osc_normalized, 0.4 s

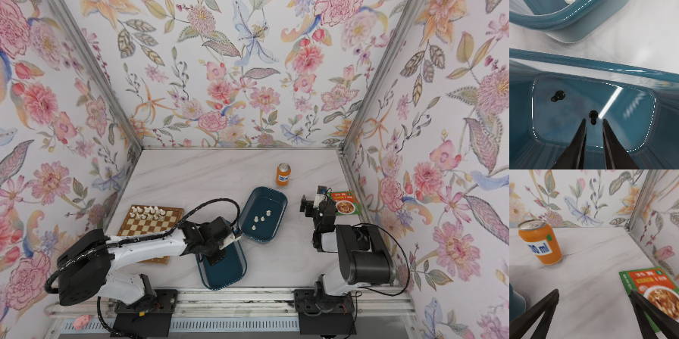R 369 -328 89, 94 -10 -34, -9 -99 3, 95. L 154 61 44, 13 -24 -96, -85 -53 1, 22. Camera -120 -60 882, 63 -1 -77, 0 -100 1

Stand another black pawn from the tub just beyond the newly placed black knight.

[0.000, 0.000, 0.000, 0.000, 0.000, 0.000, -1.00, -0.011, 0.016, -0.051, 0.042, 0.028, 0.004, 0.62]
